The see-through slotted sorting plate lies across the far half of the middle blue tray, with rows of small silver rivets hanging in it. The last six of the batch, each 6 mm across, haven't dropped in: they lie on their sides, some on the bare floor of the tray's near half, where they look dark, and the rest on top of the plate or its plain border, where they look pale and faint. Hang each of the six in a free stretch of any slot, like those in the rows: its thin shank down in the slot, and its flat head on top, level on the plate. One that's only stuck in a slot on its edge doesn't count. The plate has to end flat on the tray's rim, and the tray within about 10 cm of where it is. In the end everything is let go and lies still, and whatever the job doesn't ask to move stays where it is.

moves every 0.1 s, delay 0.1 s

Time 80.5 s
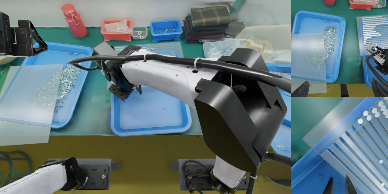C567 R479629313488596525560487579016 L430563306500587549600499501092

R484537462484495502500
R484537462484495502500
R484537462484495502500
R484537462484495502500
R484537462484495502500
R484537462484495502500
R489520474484495502500
R494503485484496502500
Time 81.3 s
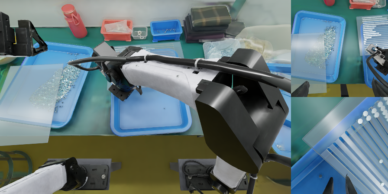C567 R479629313488596525560487579016 L430563306500587549600499501092

R495490490484496503500
R494477493488496504500
R489475489493497505500
R483476485496497506500
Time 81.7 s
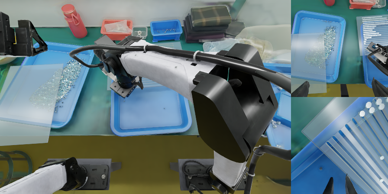C567 R480626314489598515558494581015 L430563306500587549600499501092

R483489474496498505500
R482495467496498505500
R484495468496499505500
R489499474496500505500
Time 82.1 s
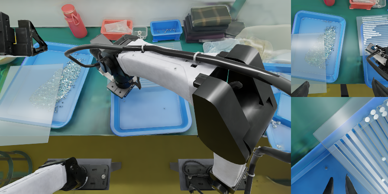C567 R478627309489598514556495582015 L430563306500587549600499501092

R492500482497501505500
R494503484497501505500
R495504484496500504500
R495504485496500504500
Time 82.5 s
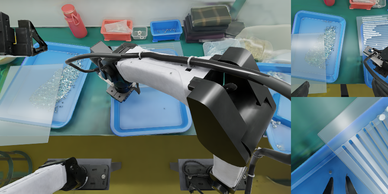C567 R478630309488598515557495582015 L430563306500587549600499501092

R494500485496500504500
R495502484495500503500
R496503485495500503500
R495506485495500503500
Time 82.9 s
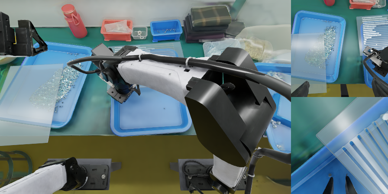C567 R477631310487598516557495582015 L430563306500587549600499501092

R496508484495500502500
R496508484494500502500
R497507484494500502500
R497506484494500502500
